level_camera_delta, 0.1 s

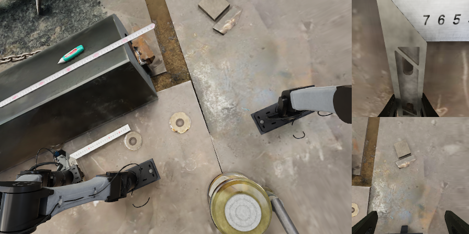R 200 440 387, -17 88 45, 93 -1 37, 92. L -540 819 -124, -8 99 -7, 88 11 45, 31. Camera 855, -15 98 14, 99 15 0

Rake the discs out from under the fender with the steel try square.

R500500500 L473499470500490499496
